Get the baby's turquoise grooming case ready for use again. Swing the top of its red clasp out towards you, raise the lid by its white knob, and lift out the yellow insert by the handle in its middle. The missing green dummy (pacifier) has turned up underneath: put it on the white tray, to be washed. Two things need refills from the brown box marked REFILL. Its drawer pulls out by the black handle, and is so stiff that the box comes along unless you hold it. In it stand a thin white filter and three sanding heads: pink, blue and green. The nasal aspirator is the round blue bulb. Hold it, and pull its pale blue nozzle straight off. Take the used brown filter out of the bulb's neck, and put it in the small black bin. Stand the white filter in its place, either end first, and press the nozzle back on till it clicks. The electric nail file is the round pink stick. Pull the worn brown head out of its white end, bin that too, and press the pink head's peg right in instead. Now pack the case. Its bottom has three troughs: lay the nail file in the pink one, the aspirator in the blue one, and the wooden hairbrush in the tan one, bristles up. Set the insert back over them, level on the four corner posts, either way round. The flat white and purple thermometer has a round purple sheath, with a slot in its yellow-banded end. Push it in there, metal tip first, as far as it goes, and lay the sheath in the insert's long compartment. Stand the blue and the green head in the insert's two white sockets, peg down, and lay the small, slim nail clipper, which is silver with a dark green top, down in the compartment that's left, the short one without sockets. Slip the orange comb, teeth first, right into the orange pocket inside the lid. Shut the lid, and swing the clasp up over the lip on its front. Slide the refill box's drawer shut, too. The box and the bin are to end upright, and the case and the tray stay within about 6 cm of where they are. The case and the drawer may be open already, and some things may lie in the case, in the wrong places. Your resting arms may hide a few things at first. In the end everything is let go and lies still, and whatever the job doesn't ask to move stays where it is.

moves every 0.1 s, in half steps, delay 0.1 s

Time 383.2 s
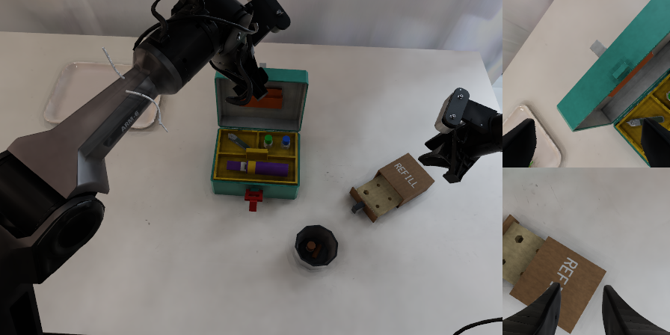C560 R583645342459587527552498585032 L493613366505584553558541430079

L505530526510540530500
L505538526510540530500
L505546526507540530500
L504552525506538528500
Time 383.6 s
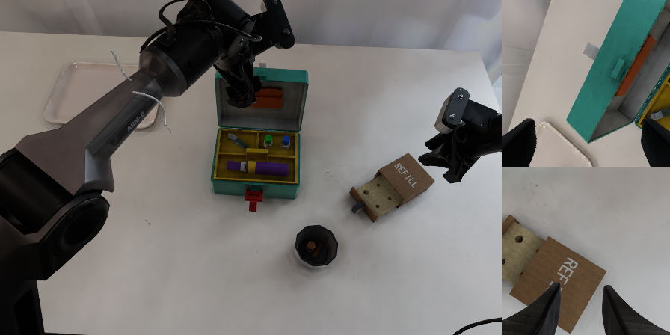C560 R583645342459587527552498585032 L493615369505583556533551421079

L504552522506534525500
L503546518506528521500
L504534515504518512500
L502530513503514510500
